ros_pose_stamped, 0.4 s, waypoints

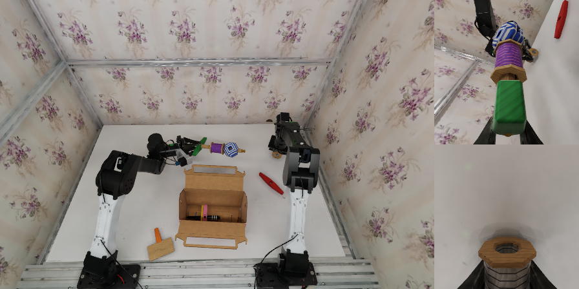R 540 -380 27, 28 -13 -95, -41 -91 1, 41. L 483 12 138, 16 -99 4, -29 -9 -95, 26. Camera -141 -57 885, 65 -1 -76, -1 -100 1
right_pose: {position: {x: 0.5398, y: -0.3801, z: 0.0266}, orientation: {x: 0.966, y: -0.208, z: 0.150, w: 0.036}}
right_gripper: {position: 0.0407}
left_pose: {position: {x: 0.4826, y: 0.0123, z: 0.1375}, orientation: {x: 0.160, y: -0.673, z: 0.721, w: 0.049}}
left_gripper: {position: 0.0258}

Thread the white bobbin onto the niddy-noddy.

right_pose: {position: {x: 0.5102, y: -0.3497, z: 0.0866}, orientation: {x: 0.990, y: -0.046, z: 0.130, w: 0.036}}
right_gripper: {position: 0.0000}
left_pose: {position: {x: 0.4785, y: 0.0043, z: 0.1275}, orientation: {x: 0.107, y: -0.674, z: 0.731, w: 0.023}}
left_gripper: {position: 0.0000}
